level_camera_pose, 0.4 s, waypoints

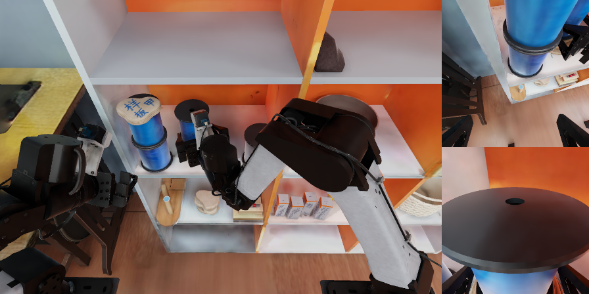R -71 505 488, -39 12 91, 92 0 39, 94. L -240 467 321, 18 67 72, 97 0 -25, 94. Camera 862, -1 76 65, 100 1 0
R482626372461512591592500539094 L440617330518567572597500475094

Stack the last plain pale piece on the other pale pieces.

R487623358461514591592500539094 L441615330520566573597499475095
